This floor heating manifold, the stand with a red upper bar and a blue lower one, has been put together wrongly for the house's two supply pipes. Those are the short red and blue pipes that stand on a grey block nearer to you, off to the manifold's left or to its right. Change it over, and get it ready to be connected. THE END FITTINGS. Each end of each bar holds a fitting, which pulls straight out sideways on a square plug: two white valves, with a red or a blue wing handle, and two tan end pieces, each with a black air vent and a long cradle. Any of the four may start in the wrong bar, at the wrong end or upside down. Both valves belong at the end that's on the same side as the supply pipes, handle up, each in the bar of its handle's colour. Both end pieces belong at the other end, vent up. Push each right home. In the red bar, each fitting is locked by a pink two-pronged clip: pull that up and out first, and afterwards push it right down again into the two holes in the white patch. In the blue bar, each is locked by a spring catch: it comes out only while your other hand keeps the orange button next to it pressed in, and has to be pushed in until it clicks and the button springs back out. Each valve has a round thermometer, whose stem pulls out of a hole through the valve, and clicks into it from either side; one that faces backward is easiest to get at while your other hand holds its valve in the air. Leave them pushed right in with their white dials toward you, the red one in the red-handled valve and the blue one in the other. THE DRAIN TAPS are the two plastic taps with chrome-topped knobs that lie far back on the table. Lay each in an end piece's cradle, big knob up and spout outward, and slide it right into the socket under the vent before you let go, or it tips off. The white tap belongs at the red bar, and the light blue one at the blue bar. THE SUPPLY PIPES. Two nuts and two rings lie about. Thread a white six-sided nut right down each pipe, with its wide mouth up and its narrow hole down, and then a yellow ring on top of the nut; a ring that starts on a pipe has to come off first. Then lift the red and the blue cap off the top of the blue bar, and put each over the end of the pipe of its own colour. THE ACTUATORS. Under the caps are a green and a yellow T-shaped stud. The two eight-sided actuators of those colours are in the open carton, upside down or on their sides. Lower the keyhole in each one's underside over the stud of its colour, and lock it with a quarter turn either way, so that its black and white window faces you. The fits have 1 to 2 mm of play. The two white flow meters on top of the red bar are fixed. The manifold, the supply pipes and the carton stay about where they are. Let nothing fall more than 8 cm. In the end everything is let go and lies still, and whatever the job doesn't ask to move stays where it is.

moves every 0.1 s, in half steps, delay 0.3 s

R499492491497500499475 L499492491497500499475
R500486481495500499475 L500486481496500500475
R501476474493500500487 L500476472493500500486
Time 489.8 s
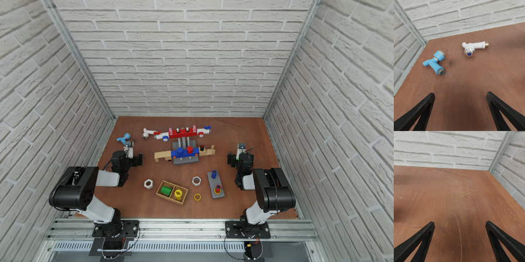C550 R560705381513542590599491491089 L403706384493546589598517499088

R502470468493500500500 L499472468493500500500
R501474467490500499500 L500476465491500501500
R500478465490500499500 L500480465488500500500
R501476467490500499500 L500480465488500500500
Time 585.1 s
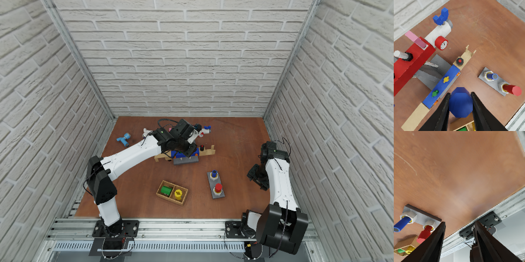C550 R569691328501600500570499428050 L499675365538584539571500430032

L609564455502506496490
L594566466502504496490
L555572483498500501490
L524578497498498504490
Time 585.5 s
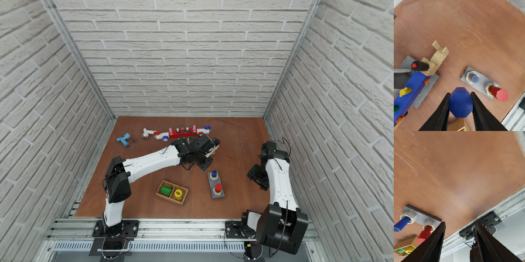C550 R569691328501600500570499428050 L517685352539586533565500424032

L509562506498496504490
L503554505498496504490
L500548504496496505490
L500550504497496507490
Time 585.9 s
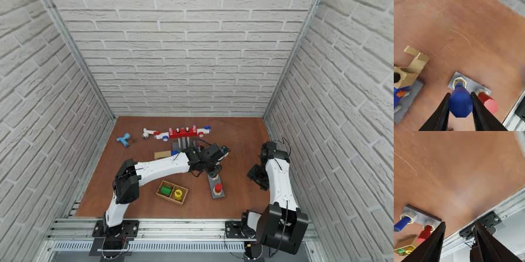C550 R569691328501600500570499428050 L524691349541585533563500422032

L499550503495496508490
L498550504495496508490
L497546502495498508490
L496532500496498505490
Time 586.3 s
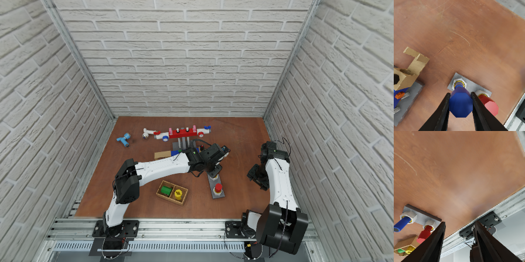C550 R569691328501600500570499428050 L524691349541585533563500422032

L498512501
hold
L501494502
L501496502
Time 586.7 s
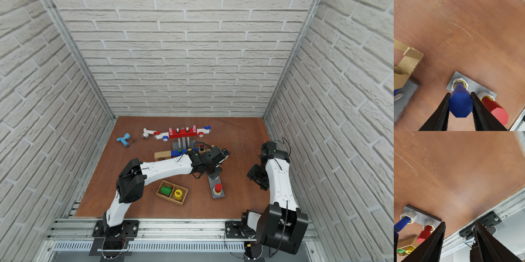C550 R569691328501600500570499428050 L524697349538587532564501423032

L498496501
L498496501
L498496501
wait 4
L500504500
L501512502502500499490
L501512502
L501508502
L501502502
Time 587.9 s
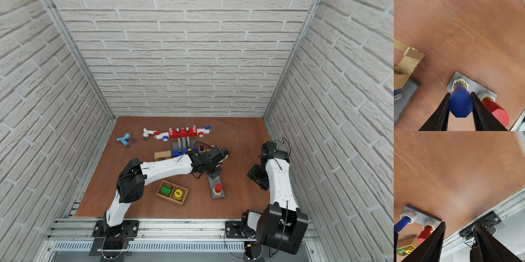C550 R569691328501600500570499428050 L524698350538587532564500423032

hold
L500506500
L500506500
L500510500
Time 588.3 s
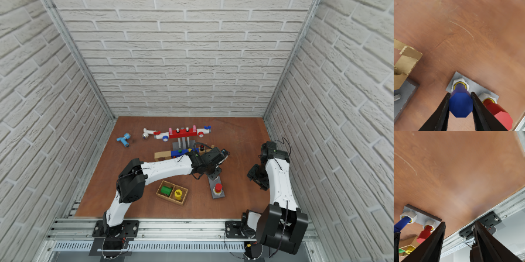C550 R569691328501600500570499428050 L524699350538587532564500423032

L500514500
L500510500
L500506500
hold
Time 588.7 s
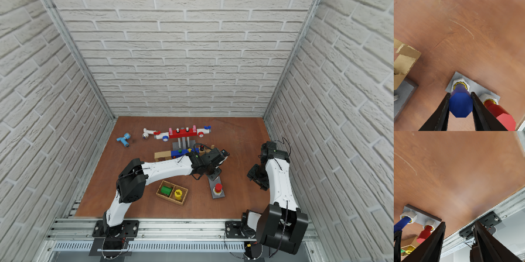C550 R569691328501600500570499428050 L524701350538587532564500423032

hold
hold
L501508502
L501512502
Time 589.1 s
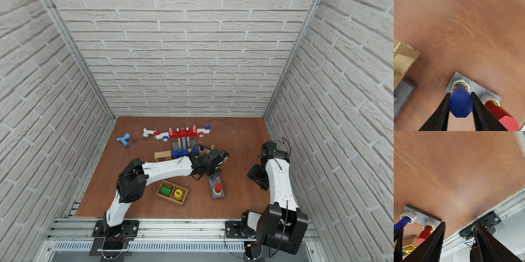C550 R569691328501600500570499428050 L524701350539586532564500423032

L501516502
L500520500
L500518500
L500514500
L501510502
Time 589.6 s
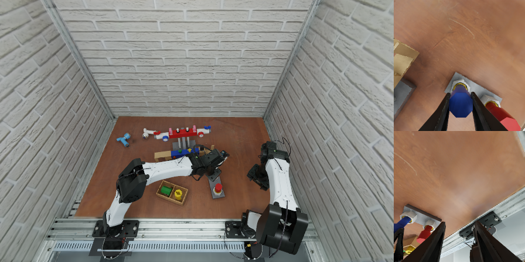C550 R569691328501600500570499428050 L524702350539586532564500423032

L500510500
L500510500
L500510500
L498508501
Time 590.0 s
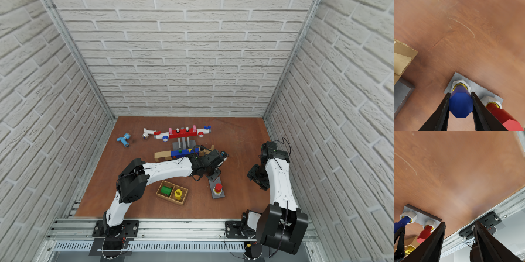C550 R569691328501600500570499428050 L524703350539586533564500423032

L498508501
L500508500
L500508500
L500506500
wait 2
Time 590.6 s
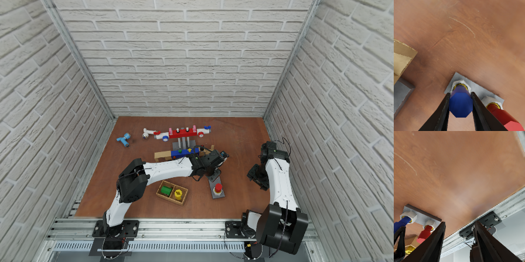C550 R569691328501600500570499428050 L524704350538586533564500423032

hold
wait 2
R500500500500500500484 L500498500500500500518
R500500500500500500484 L500498500500500500518
R500500500500500500491 L500496500500500500516
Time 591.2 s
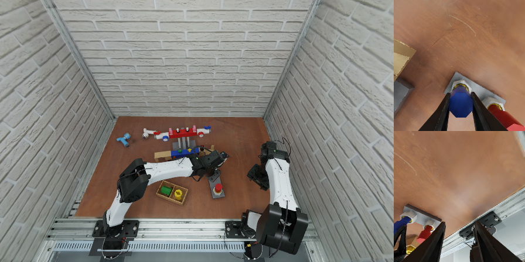C550 R569691328501600500570499428050 L524704350538587533564501423032

hold
hold
hold
hold
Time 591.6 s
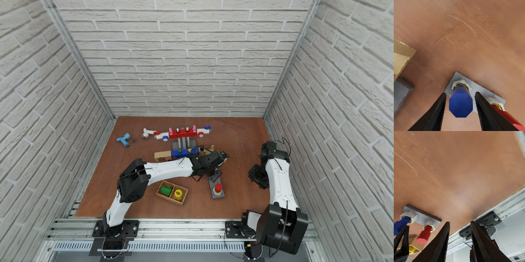C550 R569691328501600500570499428034 L523704350538587533564501423049

hold
L489480490
L478462483499500503500
R483494522512494497500 L465442472498500504500
R467488546525486494500 L454420462498500504500
R437474589549476489500 L428408447
R417462625570470484500 L402416435
R403450645584468480500 L375440421
R400446652589472481500 L369454418
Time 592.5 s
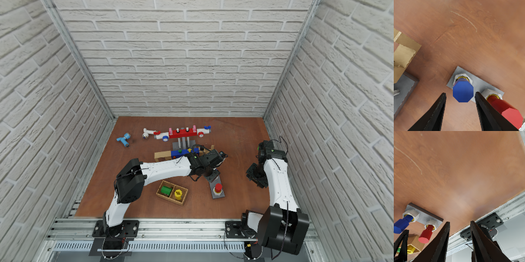C550 R565690333502600507576504435034 L518698347536588532564502423049

R400442647591474480500 L366466417
R399436645591476480500 L363472417
R394426641594476481500 L368478421
R390420639594478481500 L373484425
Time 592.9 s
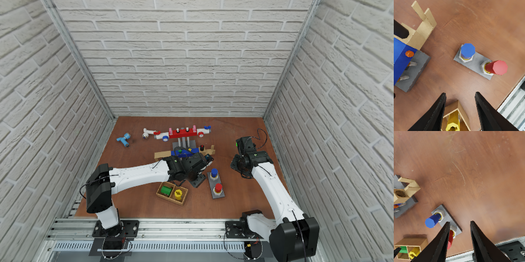C550 R546684351503589545590517460034 L497691335535588531564502423049

R385418630593478479500 L406488445
R381410624594478481500 L432492457501498497500
R378404616595480483500 L462498476
R378398607594482485500 L476504484
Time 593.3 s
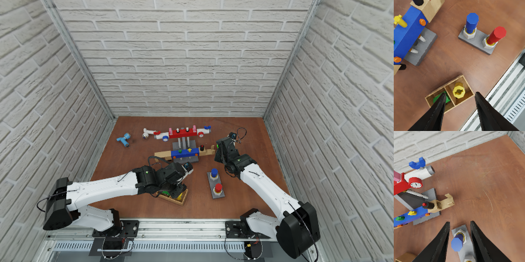C550 R527677369498566575597519485034 L477687324537587532564501423049

R388408596588484487500 L487504489
R396416584583486490500 L490502492
R423456563555490490500 L490502492
R440490541530492491500 L491500494
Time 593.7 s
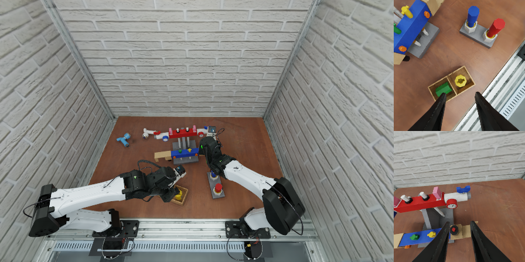C550 R506672385491537593599509507034 L474686322537587533564501423049

R466480521520496498500 L495498496
R481470511516498504500
R490464506516500507500
R490466503514500508500
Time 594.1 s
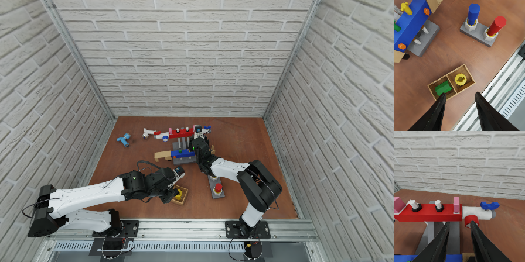C550 R497676392487525596599498514034 L473687321537587533565501424049

R490470503511500507500
R490472503511500507500
R492476502510500505500
R494482501508500505500
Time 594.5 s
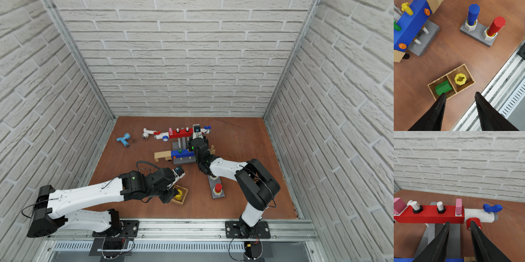C550 R496674393487523596599498514034 L473687321537587533565501424049

R497490502
hold
hold
R500506500
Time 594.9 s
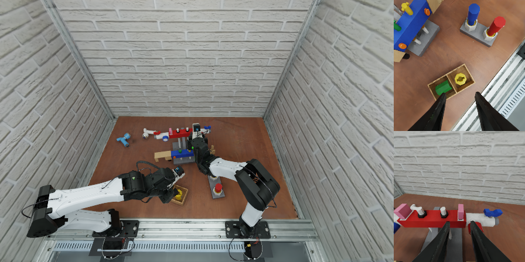C550 R495671393486518597599501515034 L473687321537587533565501424049

R502506499
R502504499
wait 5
R498506513
R496508528502498499500
R494508541
R490506546502494499500
R496498544
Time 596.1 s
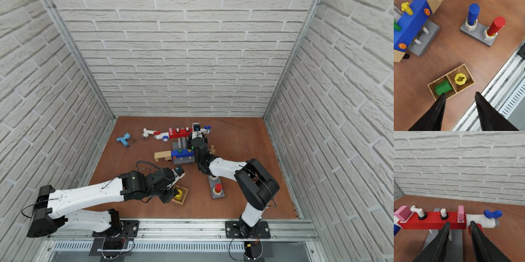C550 R494671394486518597599500514034 L473687321537587533565501424049

R496494540504496502500
R497494525
R498496515504498502500
R501494509
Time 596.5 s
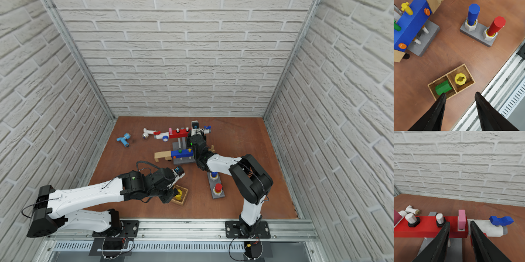C550 R494673400486519597599499514034 L473687321537587533565501424049

R501492509
R501494509
R501494509
R500494507
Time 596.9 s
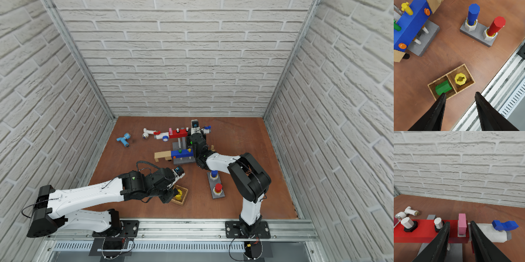C550 R494674401486519597599499515034 L473687321537587533565501424049

R500494504
R499496503
hold
hold
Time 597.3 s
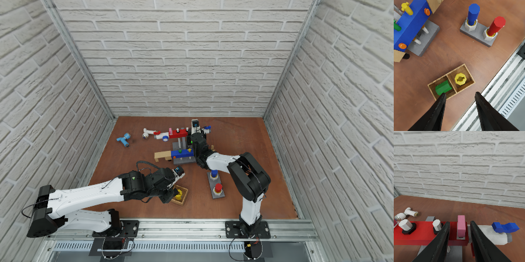C550 R494673402485518597599500515034 L473687321537587533565501424049

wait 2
R502502499497502499495
R502502499497502499495
R500502500497500499495
R501506497497500499495
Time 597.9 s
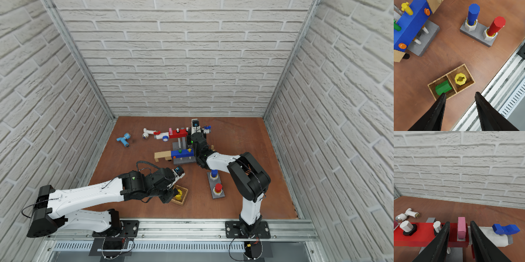C550 R494673402485517597599500515032 L473687321537587533565501424049

R501506497497500499495
R501506497497500499495
R501504497497500499495
R501504497500500500495
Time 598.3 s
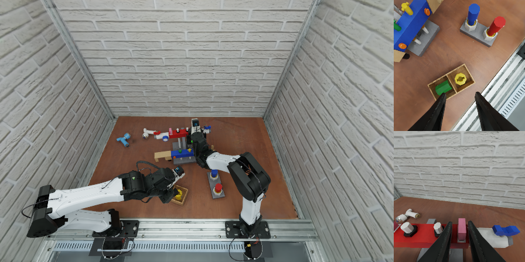C550 R494672403485517597599500515024 L473687321537587533565501424049

R499500498500500500495
R499500498500500500495
R499500498500500500495
R499500498501500502495
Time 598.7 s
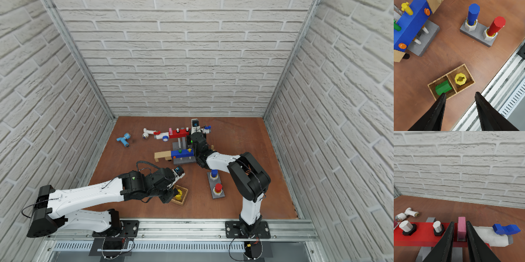C550 R494673403485518597599499515017 L473687321537587533565501424049

R499498498501500502495
R499500498501500502495
R499500498500500500495
R500498500501500502495
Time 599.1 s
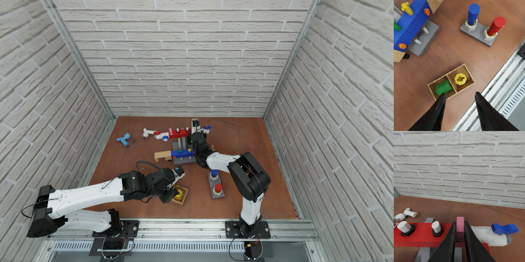C550 R494673403486518597599499514012 L473687321537587533565501424049

R500500500501500502509
hold
hold
hold
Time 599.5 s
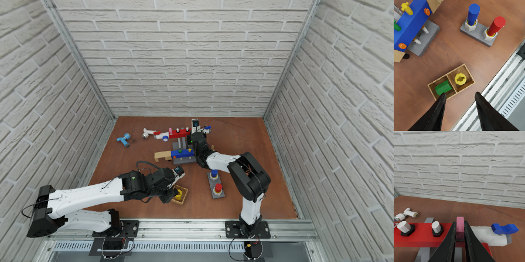C550 R494673403486518597599499514011 L473687321537587533565501424049

R502492499
R502486499499500498500
R501478497
R501472497496500498500
R501458497
R503444498
R503428498503500501500
R503412498508500505500
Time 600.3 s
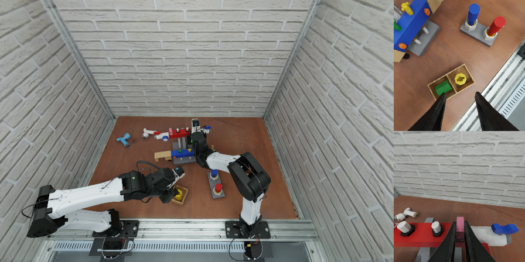C550 R494673403486520597599499514012 L473687321537587533565501424049

R502414496510500505500
R501424497510500505500
R502442499508500505500
R502458499
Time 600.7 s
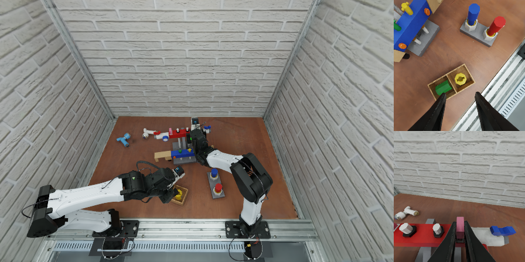C550 R494669403486522597599498515012 L473687321537587533565501424049

R503464498
R503464498
R503466498
R502474499
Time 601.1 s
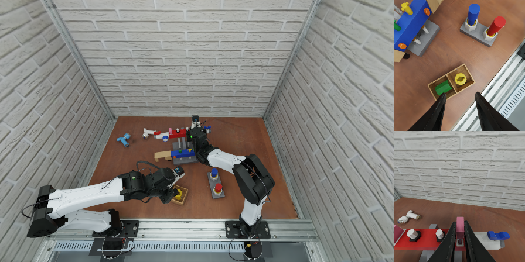C550 R494666403486520597599499515012 L473687321537587533565501424049

R500490500
R500504500
R500508500
R500508500
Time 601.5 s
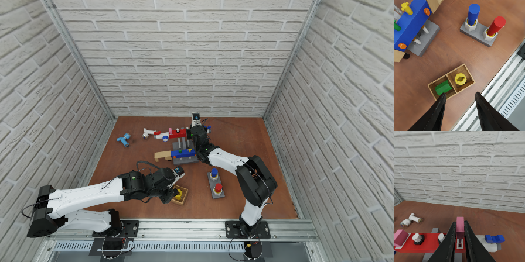C550 R494661403486517597599501514012 L473687321537587533565501424049

R500506500
R500504500
R500504500
R500506500
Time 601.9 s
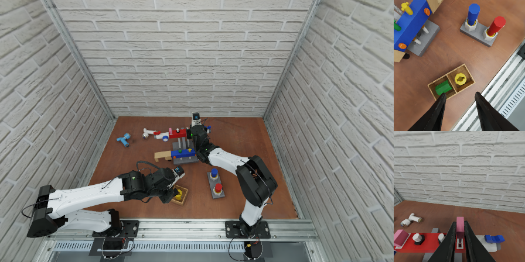C550 R494661403486518597599501514012 L473687321537587533565501424049

R500504500
R500504500
R500504500
R513504478487512487490
R525502457477524477490
R554500411460536461489
R584492377453546454490
R612516364445542456490
R631550365438536460490
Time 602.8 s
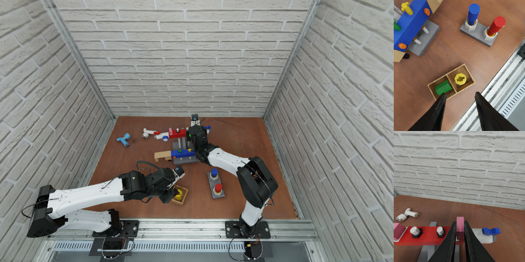C550 R495663398493528596599492510011 L473687321537587533565501424049

R632596385424524471490
R625620401411516481490
R612630418404508495490
R596630423400502504490
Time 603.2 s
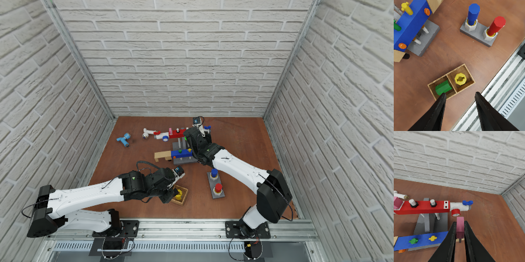C550 R508663379511551586597478501011 L473687321537587533565501424049

R576626424399494514490
R562628425399490519490
R553636428396484521490
R549638426394478522490
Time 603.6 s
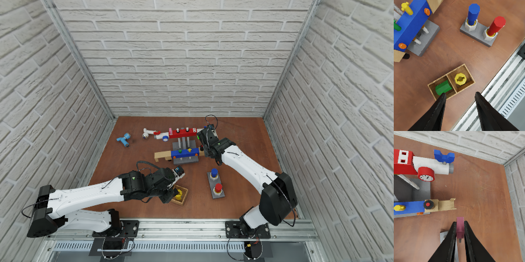C550 R526680371515582555598479505011 L473687321537587533565501424049

R535624430405472520490
R523610430414468517490
R514580450440474508490
R514558468458484500490
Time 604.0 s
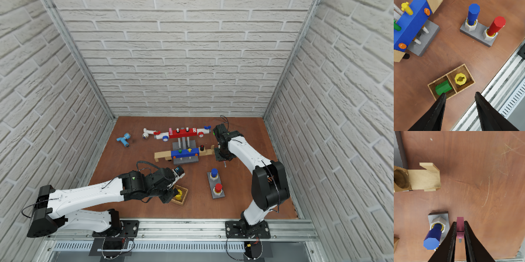C550 R537701364506599510599493514011 L473687321537587533565501424049

R511530479475490497490
R512514481482496497490
R510506478485498498490
R511506475485500498490
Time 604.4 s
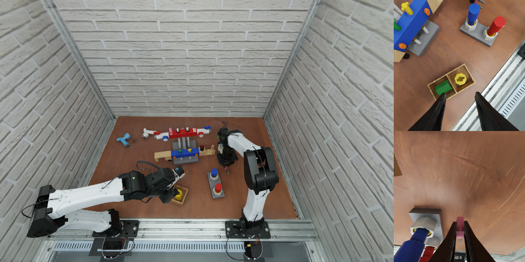C550 R539712362503599490597499525011 L473687321537587533565501424049

R509506476485500498490
R509506476485500498490
R507506477486500497490
R505506481489500497490
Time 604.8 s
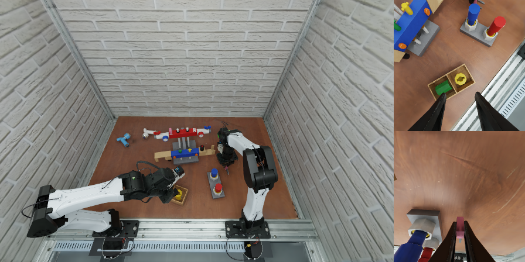C550 R539712362503599490597500525011 L473687321537587533565501424049

R502502487495500499490
R501500495
hold
hold
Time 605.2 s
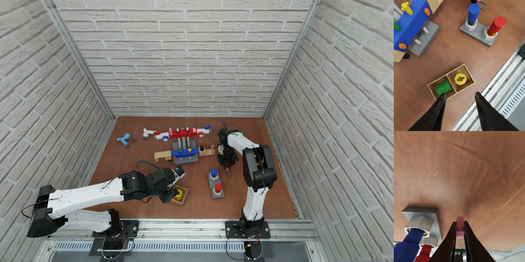C550 R540712359504599484597500525011 L473687321537587533565501424049

hold
R499516503
R500530504
R499538503499500498490
R501540497
R501530497
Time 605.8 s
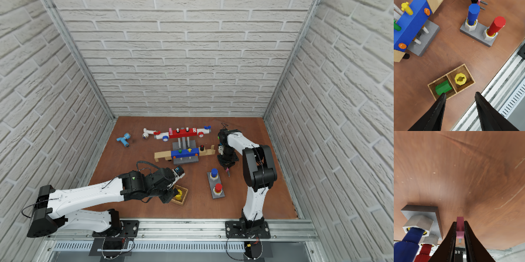C550 R540713359504599484597500525011 L473687321537587533565501424049

R502518499
R501510502
R502510499
R502510499
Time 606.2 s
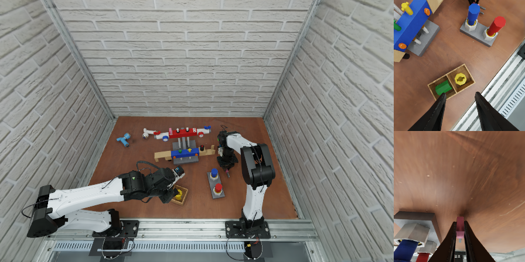C550 R540717359505598483597500526011 L473687321537587533565501424049

R502510499
R501508497
R501506497
hold
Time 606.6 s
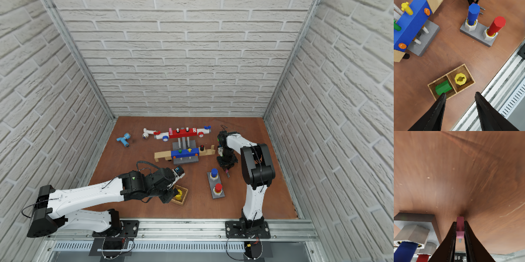C550 R540717359505599483597500525011 L473687321537587533565501424049

hold
hold
hold
hold
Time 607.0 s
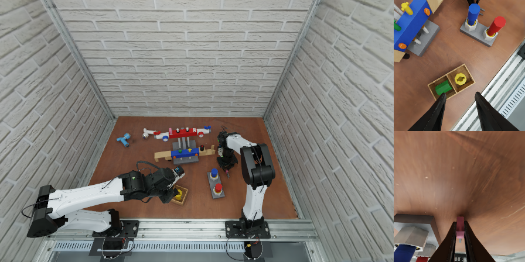C550 R540718359505599483597500525011 L473687321537587533565501424049

R500500500497500499519 L513502525511494498460
R500500500497500499519 L527504549524488497460
R500498500498500501515 L552506594546474495469
R500494500 L570504631566464493490
R500472500498500501500 L580498652578456490500
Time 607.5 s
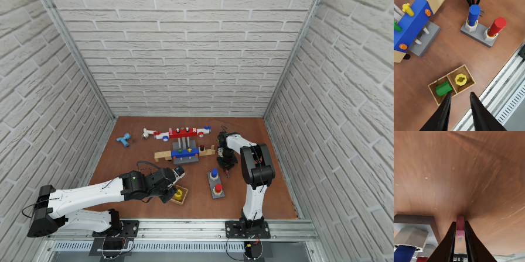C550 R540719359505598483597500526029 L474687323537586536566503425010

R499450498496500500500 L580488660584450489500
R500424500495500499500 L577482654586450488500
R501410497495500499500 L578474649585450486500
R494396501493482511500 L574466633580456485500
